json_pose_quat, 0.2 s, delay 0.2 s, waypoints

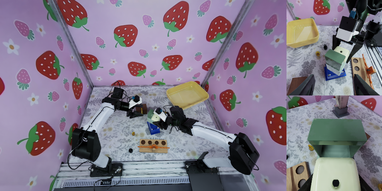R 272 -27 164, 41 73 -55, 87 -49 0, 55. L 296 76 250, 0 -91 -42, -100 0 0, 65. Camera -128 76 911, 64 -2 -77, -3 -100 0
{"right": {"position": [0.272, -0.027, 0.164], "rotation": [0.241, -0.759, -0.444, -0.411], "gripper": 0.055}, "left": {"position": [0.296, 0.076, 0.250], "rotation": [0.382, 0.597, -0.594, 0.380], "gripper": 0.065}}

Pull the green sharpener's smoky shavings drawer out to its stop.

{"right": {"position": [0.286, -0.032, 0.170], "rotation": [0.133, -0.840, -0.221, -0.477], "gripper": 0.045}, "left": {"position": [0.295, 0.077, 0.251], "rotation": [0.388, 0.597, -0.592, 0.376]}}
